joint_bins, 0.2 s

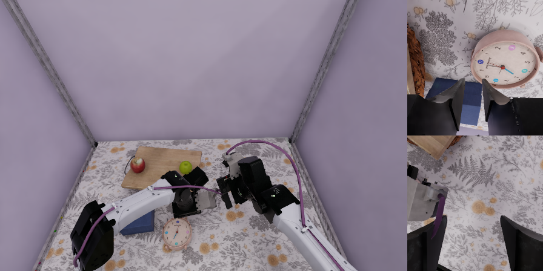R joints 24 70 66 -39 -4 -3, 299 -162 224, 64 35 -69, 48 -88 0, 76. L joints -48 116 97 -63 -2 34, 282 34 99, 13 -8 -99, -98 -16 -11, 25. Camera -75 -62 885, 71 0 -71, -2 -100 -1

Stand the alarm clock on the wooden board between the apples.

128 128 128 128 128 128 234 129 135 137 119 128 139 75
